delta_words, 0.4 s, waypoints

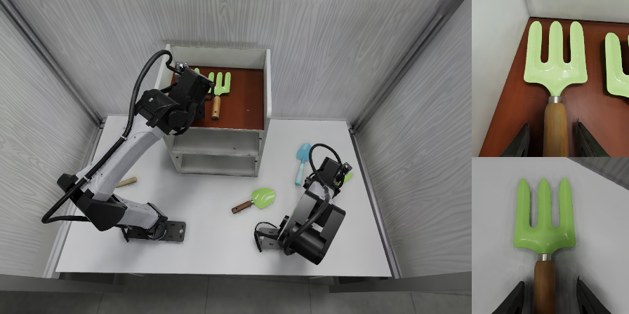R 372 879 370, 51 79 35, 57 0 -82, 49. L -133 565 503, -10 64 77, 99 3 10, 44. Camera 904, 2 87 49, 100 -2 0

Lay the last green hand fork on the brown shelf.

R right 3 down 13 away 3 tipnear 1 ccw 2 tipleft 1 open 1 L right 4 up 60 near 18 tipaway 2 cw 1 tipright 1 open 1
